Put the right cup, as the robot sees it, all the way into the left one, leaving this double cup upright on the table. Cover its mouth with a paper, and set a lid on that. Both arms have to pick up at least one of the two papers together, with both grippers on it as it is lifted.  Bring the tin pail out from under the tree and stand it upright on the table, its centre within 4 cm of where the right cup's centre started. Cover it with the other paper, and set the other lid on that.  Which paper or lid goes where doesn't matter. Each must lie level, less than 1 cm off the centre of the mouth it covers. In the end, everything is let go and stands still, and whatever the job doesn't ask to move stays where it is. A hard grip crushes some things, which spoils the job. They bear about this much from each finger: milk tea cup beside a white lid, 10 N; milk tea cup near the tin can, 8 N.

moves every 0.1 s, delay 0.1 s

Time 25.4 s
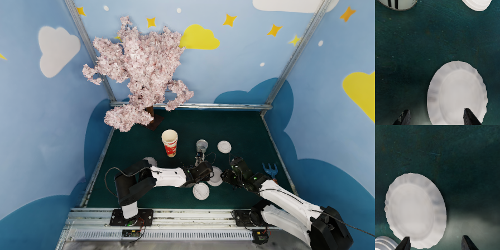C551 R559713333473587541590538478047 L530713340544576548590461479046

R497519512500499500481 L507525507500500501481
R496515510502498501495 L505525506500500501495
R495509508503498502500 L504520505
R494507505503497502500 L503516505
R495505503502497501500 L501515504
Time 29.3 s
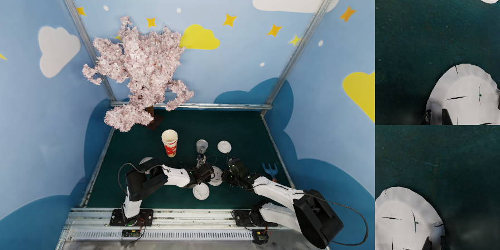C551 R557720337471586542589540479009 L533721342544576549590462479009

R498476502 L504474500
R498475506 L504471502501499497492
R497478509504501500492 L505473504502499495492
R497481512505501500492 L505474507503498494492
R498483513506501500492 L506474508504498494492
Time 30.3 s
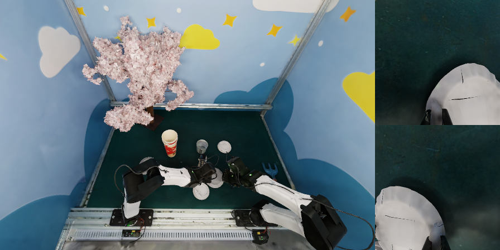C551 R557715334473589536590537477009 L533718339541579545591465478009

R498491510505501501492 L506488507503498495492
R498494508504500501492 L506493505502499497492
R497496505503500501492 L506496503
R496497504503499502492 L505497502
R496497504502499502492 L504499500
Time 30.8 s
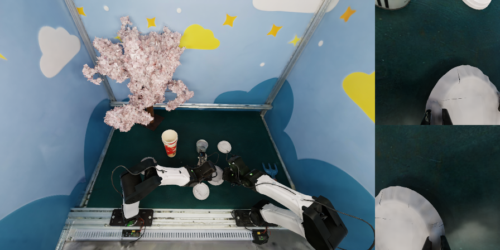C551 R558714336475588540590536477009 L533714341542577548591463479009

R496497503 L504500499
R496499502 L504500499
R496499501 L503500499
R497500500 L503501498
R498500499 L502501498
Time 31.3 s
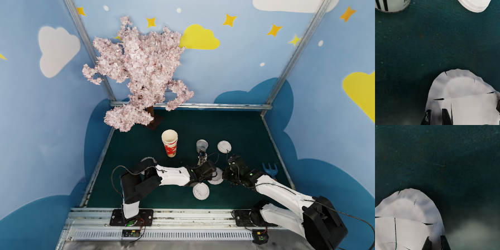C551 R557713337474587541590537478009 L534714341543576549590463479009

R498501499 L502501498
R499501499 L502501498
L501502498
L501502499
L500502499
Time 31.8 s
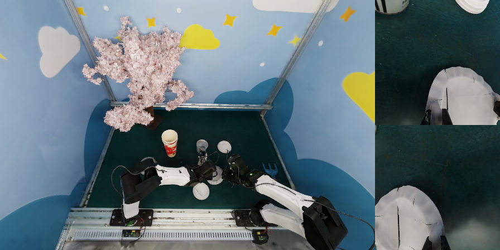C551 R556713337473587541590538479009 L534713342543576549590462479009

L500503499
L500502499
L499502499
L499502499
L499502499
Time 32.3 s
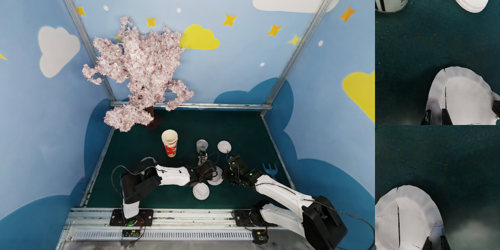C551 R556713337473587541590538479009 L534714341544576549590462479009

L499502500
R499496503 L498497502
R499491506500498500492 L497493504500498500492
R495481517500494500492 L493483511500494500492
R494474526500490500492 L488473520500490500492
R490470535500486499492 L483466528500486501492
R488471539500483499492 L479463530500483501492
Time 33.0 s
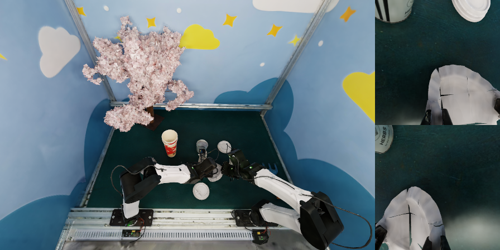C551 R555707344470587540591539483009 L534710345542576550591461484009

R486474538499481499492 L476463531500482502492
R486477537499480499492 L474466531500481502492
R485479537499479499492 L472470531500480503492
R484481538499478499492 L472474530500480503492
R483485539498478499492 L472480531499480504492
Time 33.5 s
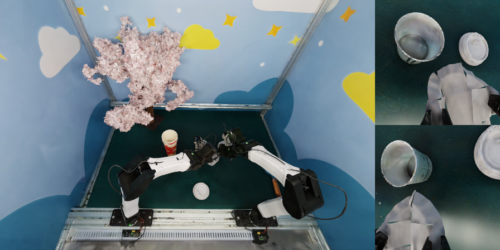C551 R549695363463586534592538503009 L530697360531574559591458504009

R482489539498479499492 L471489531498480504492
R482494539498479499492 L471500532497480505492
R482498538498479499492 L471508530496481506492
R485507530498482500492 L475515524497484506492
R489515523497485500492 L478519519498486505492
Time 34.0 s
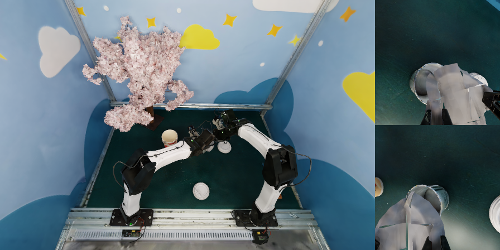C551 R542690382457587525590537524009 L523691374518574565587457524009

R496521509497490500492 L482523508498491505492
R499523503497494500492 L487524502498494504492
R502521499498496501492 L490521499499497503492
R501520499498498502492 L490521498500498503492
R502520498 L491520498500498503492
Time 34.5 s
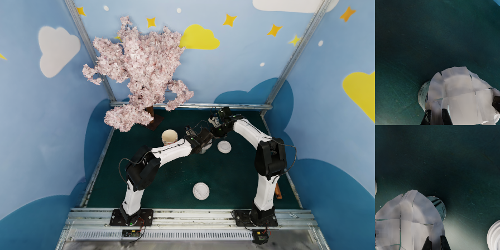C551 R539696389455587519586536535009 L519697379510576565585459534009

R501519498 L492517498500498503492
R500514499 L493512499500499503492
R500510498 L493510499500499504492
R500509498 L492509498500499504492
R500509497 L492509497499499504492
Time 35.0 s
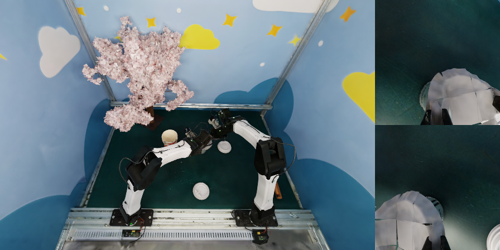C551 R540699389455587519586537536009 L519700379510575565584459534009

R500509497 L492509497499499504492
R500509497 L492509497499499504492
R500508497 L493508497499499504492
R500505498 L494506498499499503492
R500502499 L496503499
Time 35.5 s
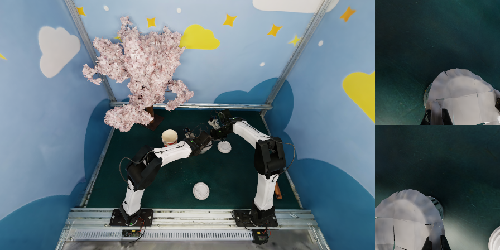C551 R540700389454587517585538535009 L518701378509576565585460535009

L497502499
L498502499
L498502499
hold
hold
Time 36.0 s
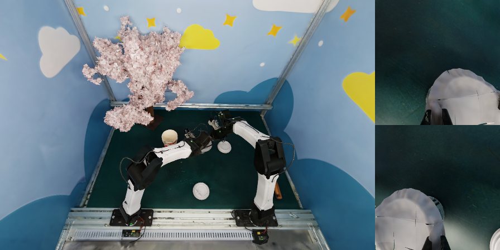C551 R540701389454587517585539535009 L517702378507576565585461536009

hold
hold
hold
hold
hold
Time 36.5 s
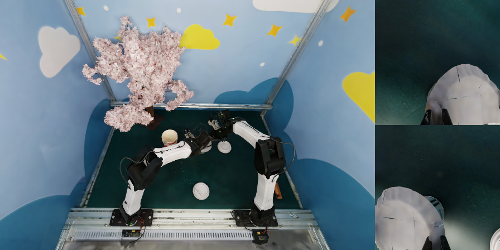C551 R540701389453587517585539535009 L517702378507576564585462536009

hold
R501501500500500499540 L500500500500500500532
R501501500500500499540 L500499500500500500532
R501501500500500499540 L501499500501500500523
R500500500500500499540 L502498501
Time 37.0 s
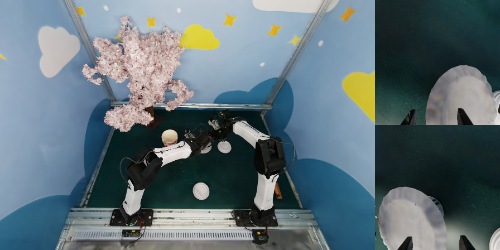C551 R540701389454587517585539535047 L517702378507576564585463536039

R500500499500500499538 L502498501
R500500499500500500519 L501498502
L501497502
L501497502
L502497502
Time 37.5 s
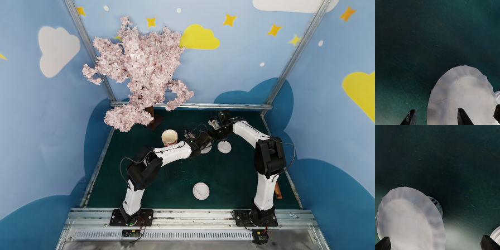C551 R540701389454587517586538535091 L516703378506576564586463536039

L501498502
L501498501
hold
R500495500 L500495500
R501491501 L498492499
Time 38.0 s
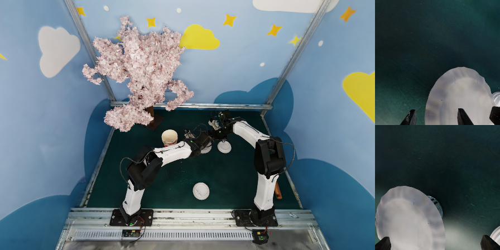C551 R540701389454587517586538535091 L517702378507576565585462536039

R504484501 L495483497500501501500
R508476502502500500500 L493475494500502503500
R521477504507501497500 L484470481502506512500
R533480503513502494500 L477464471505510519500
R549495499520504489500 L463470457510516526500
R558509499526505485500 L452484445512521533500
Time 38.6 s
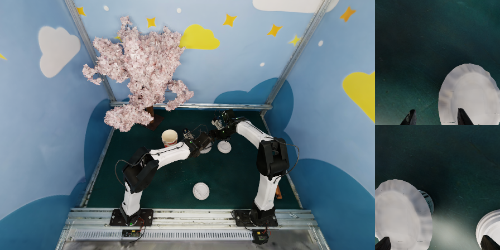C551 R547700387458589520588534533091 L512698373501575566591472531039

R556518504530504483500 L441499446513524532500
R550519513532503483500 L441501456514525528500
R535506522529501486500 L440504468511526520500
R523494526526500490500 L443505478508526515500
R511481529521499494500 L444511488500526512500
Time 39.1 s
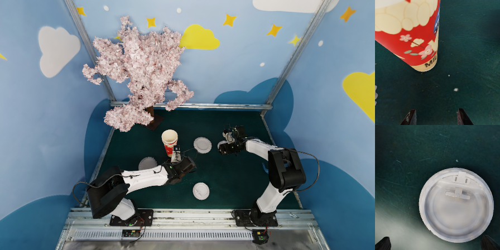C551 R567715380476589539594510533091 L484703350495568573600507500039

R505478523516499497500 L447517493492526511500
R503479518512499498500 L456520497487526511500
R502482513509499499500 L464523496484526511500
R502484510507500499500 L482518496487524508500
R502485508506500499500 L493513496490521505500
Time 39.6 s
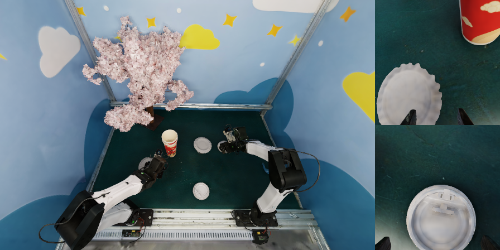C551 R568713384479585548594504535091 L458711348495574567596521483039

R502487507505500499500 L506505496494517502500
R501491505504500499500 L509500498497513499500
R501496503 L509499498499508498500
L507498498499506497500
L507498499500504497500
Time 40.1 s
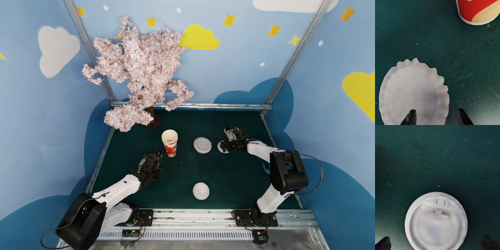C551 R569710386480582553594501535091 L455714347499580560591525467039

L506498499500504497500
L505498499500503497500
L503498499
hold
hold
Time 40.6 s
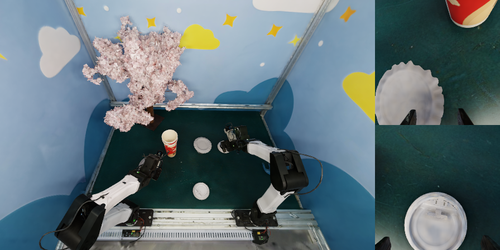C551 R569710386480582553594500535091 L457714347504580560590523464039

hold
hold
hold
R499503502 L499504502500499501485
R498506503 L499507504500499501485
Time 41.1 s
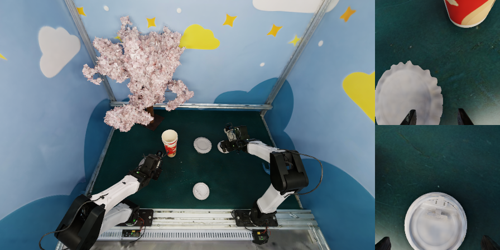C551 R569710386480582553594500535091 L457714347505580560590522463039

R497512506 L500513507500499501492
R496520508 L500517510
R496527507 L501514510
R497530505 L502510509503500499500
R498524503 L503505509504500498500
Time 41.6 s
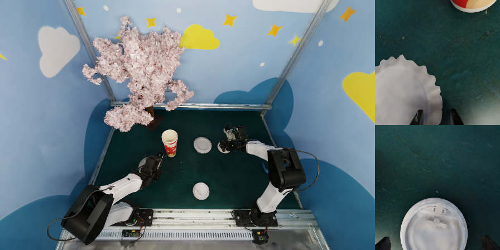C551 R569712389480581554594500535091 L456720347502582557590523463025

R498521501 L503504508504500499500
R498518498 L503503507503500499500
R499518496497500500500 L503503505
R499517495496500500500 L502503503
R499517494495500500500 L501503502
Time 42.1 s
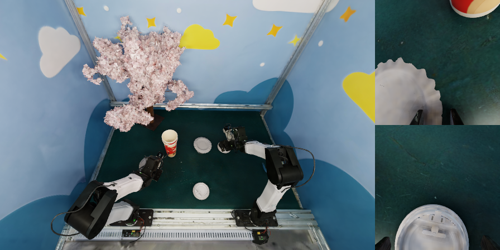C551 R568714391480580556594499535091 L456721348503580560590523464025

R499517494495500500500 L501503501
R499517494495500500500 L501503501
R499514494496500500500 L500503500
R499508496 L500503499
R499503498 L499503498
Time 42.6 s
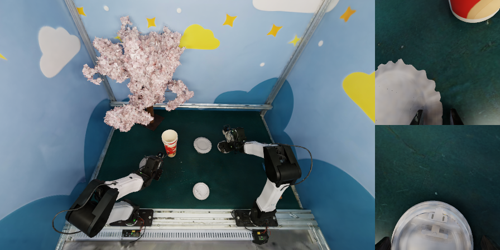C551 R569718390480582554594500535091 L457721350504579561591523465025

R498501499 L499503497
L498502497
L498502497
L498502497
L498502497
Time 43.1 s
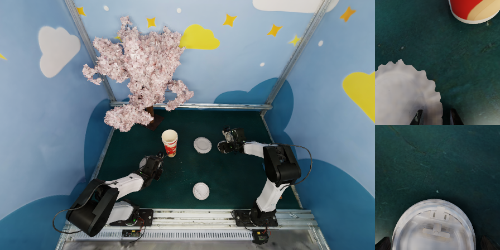C551 R568718389480582553594501534091 L457721350504579561591523465025

L498502497
R500500500500500500475 L498503497498500501475
R500500500500500500475 L498502497498500501475
R500500500500500500487 L499503497498500500489
R500501499499500500494 L501503496498501500490
R500501499499500500494 L501503496498501500490
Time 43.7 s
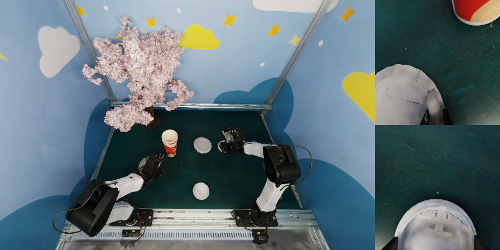C551 R568718389480582554594501534072 L456721350503578562591524466010

R501501499499500500494 L500503496498501500490
R501501499499500500504 L500503497
L500503497
L500503497
L500503497
R500496499 L499498497
R500491499 L498494498
R500486499 L497485498
R500481499 L497476501
R499482500 L498472505
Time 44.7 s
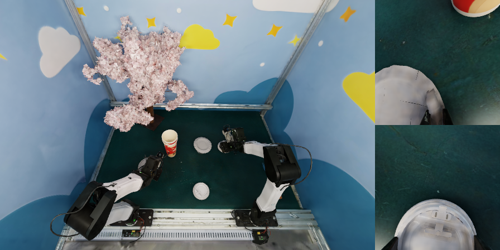C551 R568718389480583552594501534072 L456721347502582558590523463010

R499482501 L500470512505500498491
R499483504504499500500 L503472518509500497491
R499483505504500500500 L505473523511500497491
R498483505504500500500 L507473525513500496491
R499483506505500500500 L508472527514499496491
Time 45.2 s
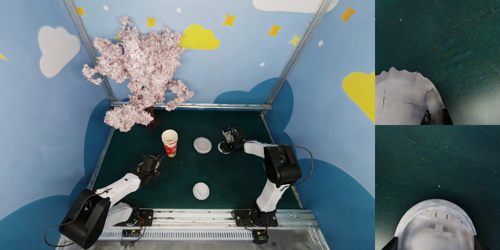C551 R568718388480584550594502534072 L453720343501587550589521461009

R498484507505500500500 L508472528515499496491
R499487508505500500500 L508472528515499496491
R499492506503500500500 L507475527514499496491
R500497503 L506480522512499497491
R501499502 L503486517509499498491
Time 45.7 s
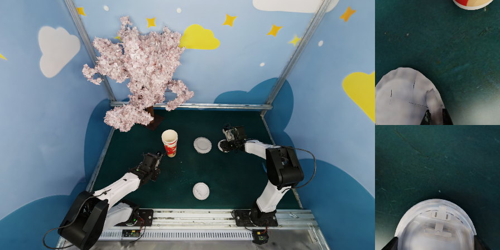C551 R568714389480583552594501535072 L455716346503584554590521462009

L502491511507499499491
L501494508505500499491
L501497504
hold
L500502498
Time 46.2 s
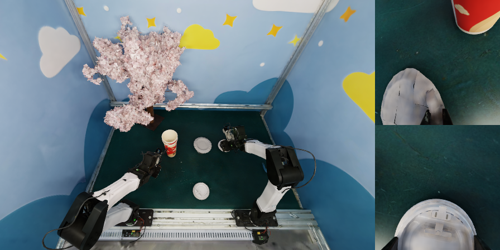C551 R568714389480583552594501535072 L456713350504579561590523464009

L499503497
L499503497
L499503497
L499503497
L499503497
L499503497
L499504497
L499503497
L499502498
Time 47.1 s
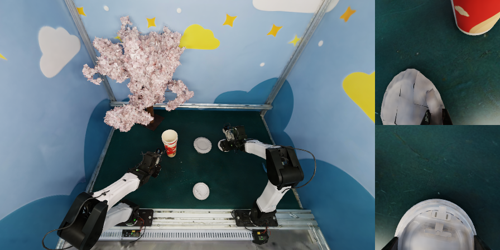C551 R568713389480582553594501535072 L456713350504579561590523464009

hold
hold
hold
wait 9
L499493501
L497486501
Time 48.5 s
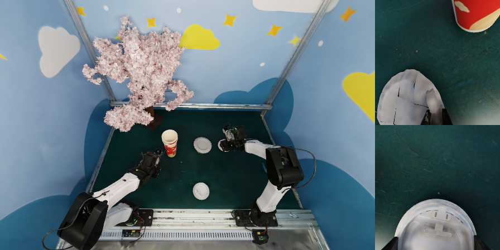C551 R568713389480582553594501535072 L455713349504580560590523464009

L494469504
L493453507
L492442509500500500492
L491442507498499501492
L494447509496496502492
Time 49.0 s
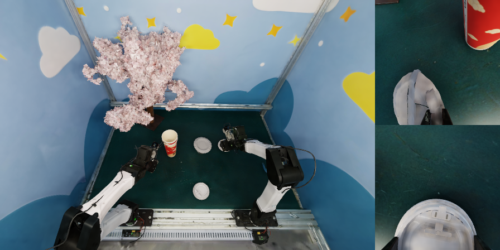C551 R568713389480582553594501535072 L453700352504578563591523466009

L496450512495494502492
L500452519494490501492
L500453523495486501492
L500453526496482501492
L500453527496480501492
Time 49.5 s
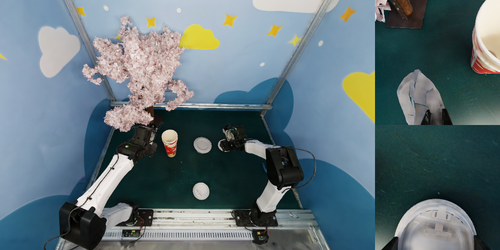C551 R568713389480582553594501535072 L453674362499578562594522474008

L503453527496480501492
L505455526497480502492
L514465520496483502492
L521475515496485503492
L527492506496488503492
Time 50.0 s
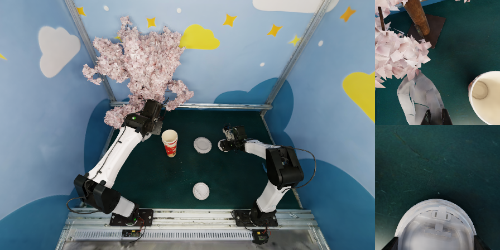C551 R568713389480582553594501535072 L459653376489578561597521491008

L529504500496490503492
L530513496497492503492
L531513499498493503492
L529514501500494502492
L527515503501494502492
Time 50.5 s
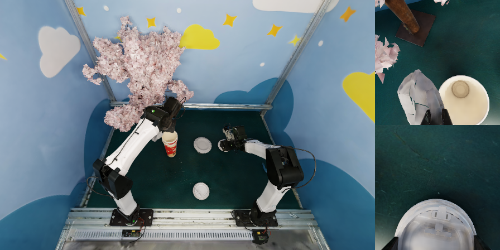C551 R568713389480582553594501535072 L474654376486581557597521494008

L524517503502494502492
L523519504502494502492
L522520505502495502492
L521521506503495502492
L518522506503496502492
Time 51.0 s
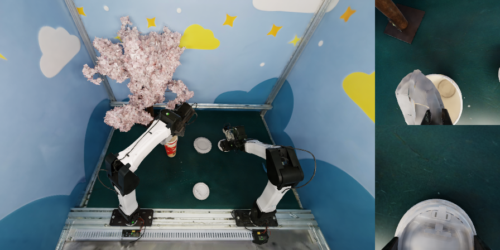C551 R568713389480582553594501535072 L484661375485582556598522495008

L516523506502496502492
L514522506502496502492
L513521506503496502492
L511519505502497502492
L509517505502497502492
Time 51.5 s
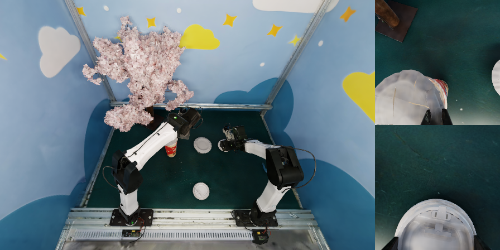C551 R568714389480582553594501535072 L490667375484582556598521496008

L506512506502497502492
L504510504502497503492
L503508504502497503492
L502508503502498503492
L501508503501498503492
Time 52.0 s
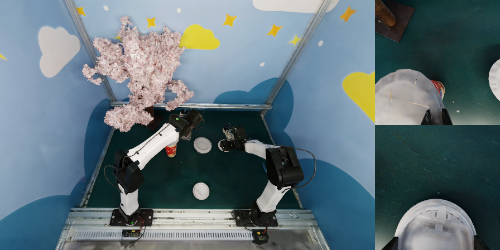C551 R568714389480582553594501535072 L491669376485581556598520497008

L501508503501498503492
L501506503501498503492
L500503502
hold
hold
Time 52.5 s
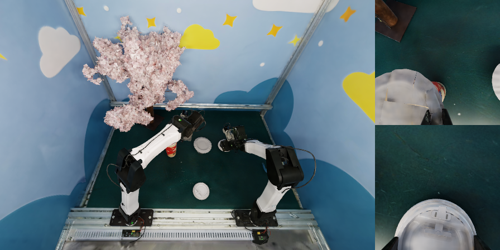C551 R568714389480582553594501535072 L491671377481580556597523499008

hold
hold
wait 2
L499495500
L497492500
L492484500498500500492
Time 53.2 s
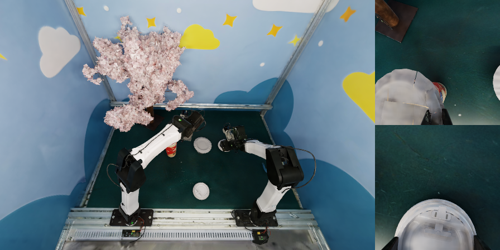C551 R568714389480582553594501535072 L491671377481580557597524499008

L487477499497500500492
L482474498495500500492
L476477496493500501492
L474483493491501502492
L475487491491502502492
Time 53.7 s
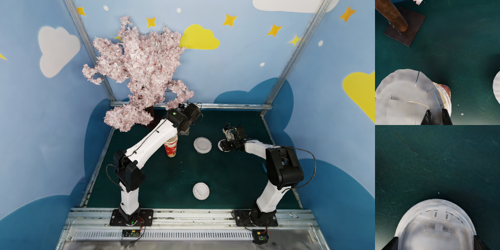C551 R568714389480582553594501535072 L487660378481580557598522502008

L484497491491503502492
L493504492493503501492
L504512493495503500492
L512518494496503499492
L515522495496502499492
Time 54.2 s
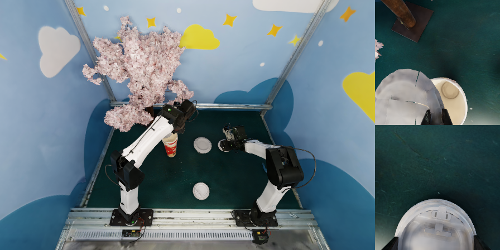C551 R568714389480582553594501535072 L482658377479582553597524502008

L519522497498502498492
L518521499
L516523500
L514520502501501498492
L513518503503501498492
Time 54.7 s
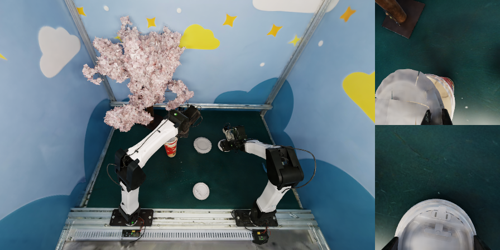C551 R568714389480582553594501535072 L487666376479583552597524499008

L510514503505501499492
L508506505506501498492
L505499504506501498492
L502495502504500498492
L499495499
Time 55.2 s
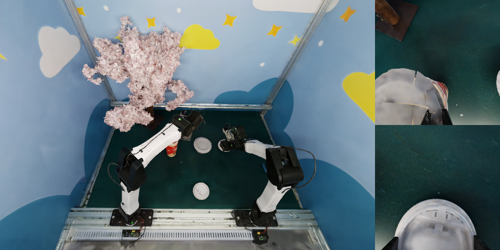C551 R568714389480582553594501535072 L491672377480581556597525499008

L498496498
L498496497
L498496497
L498496497
L498496498
L499496498
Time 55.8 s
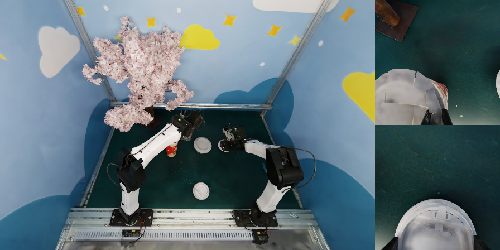C551 R568714389480582553594501535072 L490672377480580556597524499008

L500497499
hold
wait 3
L498499499
L497497499
L493493498
